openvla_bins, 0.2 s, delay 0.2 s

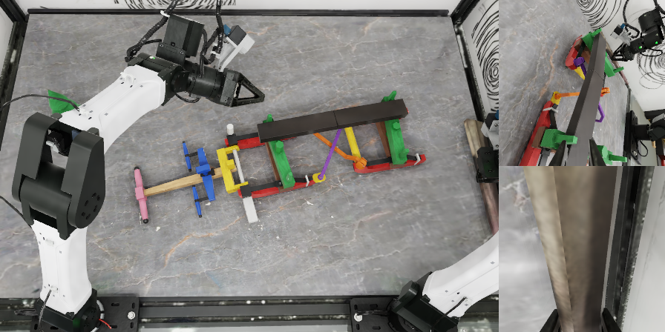R 517 24 879, 7 38 92, 100 -2 -7, 32. L 15 -140 810, 90 17 40, 35 26 -90, 17. Camera 853, 2 -36 -93

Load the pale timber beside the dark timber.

128 127 127 128 128 128 48 128 128 128 128 128 128 48
